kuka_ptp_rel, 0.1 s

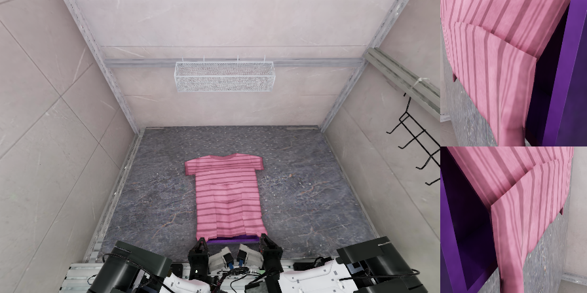R joints 102 96 37 -48 63 24, 111 -98 62, 90 5 -42, 43 -7 90, 11. L joints -107 97 32 -55 -59 -36, 100 134 58, 90 -1 -44, -44 -7 -89, 11. Camera -51 68 801, 64 0 -77, -1 -100 0

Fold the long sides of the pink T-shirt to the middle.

R: PTP_REL {A1 -0.02, A2 -0.02, A3 -0.04, A4 0.15, A5 -0.05, A6 -0.14}
R: GRIP(0.0)
L: PTP_REL {A1 -0.16, A2 0.07, A3 0.04, A4 -0.12, A5 -0.01, A6 -0.13}
L: GRIP(0.0)
